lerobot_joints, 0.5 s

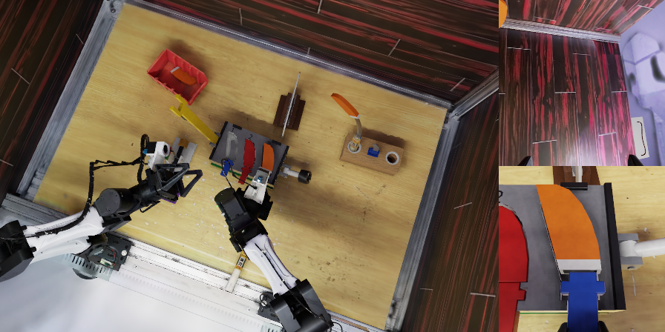R joints 51 89 47 -15 39 42, 300 -96 106, 76 -5 -65, -6 -100 1, 18. L joints -42 60 20 60 6 -103, 241 63 334, 62 -71 34, -8 38 92, 59. Camera 69 -144 1469, 20 7 -98, 33 -94 0
{"right_j1.pos": 51.0, "right_j2.pos": 88.9, "right_j3.pos": 47.2, "right_j4.pos": -14.7, "right_j5.pos": 39.1, "right_j6.pos": 42.0, "right_grip.pos": 19, "left_j1.pos": -42.4, "left_j2.pos": 59.5, "left_j3.pos": 20.2, "left_j4.pos": 59.7, "left_j5.pos": 6.4, "left_j6.pos": -103.2, "left_grip.pos": 63}

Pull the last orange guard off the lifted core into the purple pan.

{"right_j1.pos": 52.2, "right_j2.pos": 86.5, "right_j3.pos": 45.5, "right_j4.pos": -12.8, "right_j5.pos": 35.9, "right_j6.pos": 36.6, "right_grip.pos": 0, "left_j1.pos": -38.7, "left_j2.pos": 57.8, "left_j3.pos": 19.0, "left_j4.pos": 58.0, "left_j5.pos": 13.4, "left_j6.pos": -99.1, "left_grip.pos": 64}
